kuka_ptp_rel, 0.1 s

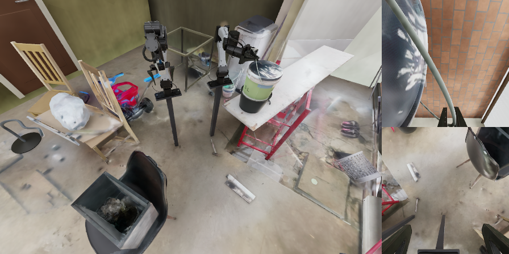R joints -14 76 99 -85 -7 -11, 269 -274 321, 49 0 -87, -1 -100 -1, 92. L joints -14 43 41 2 -45 -95, 286 279 357, 86 51 1, -5 7 100, 9. Camera 981 -344 810, -59 18 -79, 31 95 -1

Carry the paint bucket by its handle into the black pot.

R: GRIP(92.2)
L: PTP_REL {A1 -0.18, A2 0.16, A3 0.33, A4 -0.45, A5 -0.23, A6 -0.17}
L: GRIP(9.0)
